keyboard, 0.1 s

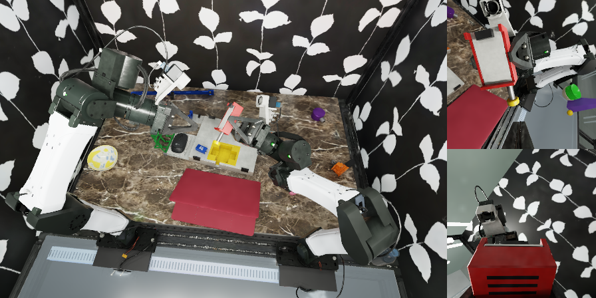R 24 497 406, -84 -50 22, -28 74 62, 50. L -66 457 356, 90 44 -2, 27 -58 -77, 0. Camera 909, 1 84 54, 100 -2 0

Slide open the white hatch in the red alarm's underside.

R> x42 L> d5 r7 w10 k2 q1 l1
